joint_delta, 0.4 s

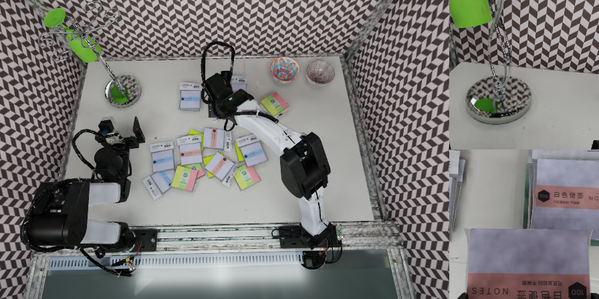R joints 36 122 102 -43 17 31, 445 -36 105, 52 2 -86, 2 -100 -2, 76. L joints -2 90 14 72 -7 -2, 377 316 135, 99 10 -9, 10 -99 4, 95. Camera 3 -25 891, 34 0 -94, -2 -100 0

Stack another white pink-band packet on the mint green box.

R495501508490515504490
